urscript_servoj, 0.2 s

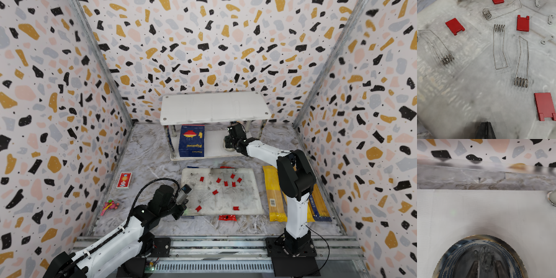R joints 27 118 85 -11 18 14, 514 -93 121, 76 4 -65, 8 -100 3, 15. L joints -32 43 10 -12 12 12, 179 148 59, 48 -55 -69, -75 -66 0, 0. Camera -127 57 864, 65 -2 -76, -1 -100 1
servoj([0.4776, 2.0589, 1.4851, -0.1843, 0.3150, 0.2456]) # right
rq_move(215) # right
servoj([-0.5638, 0.7529, 0.1789, -0.2166, 0.2009, 0.2042]) # left
rq_move(255) # left

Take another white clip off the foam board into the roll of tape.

servoj([0.4923, 1.9627, 1.3784, 0.0379, 0.3441, 0.0560]) # right
rq_move(200) # right
servoj([-0.5624, 0.7563, 0.1771, -0.2241, 0.1958, 0.2062]) # left
